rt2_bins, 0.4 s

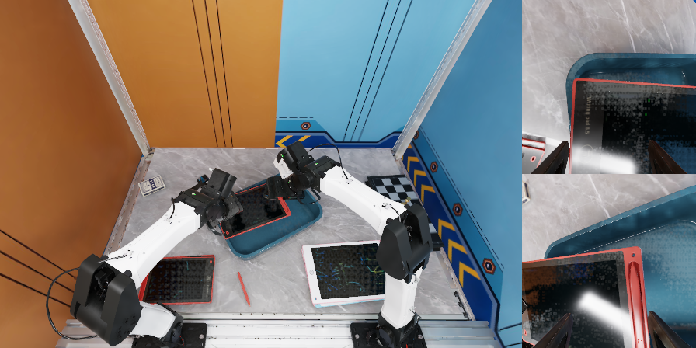R 380 5 168, 28 45 -85, 27 -88 -38, 71. L 321 162 156, 49 -11 -86, 41 -85 34, 74. Camera -126 54 875, 64 0 -77, 0 -100 0

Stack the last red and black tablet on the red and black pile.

0 100 164 130 133 126 117 65 97 162 123 127 134 115 59
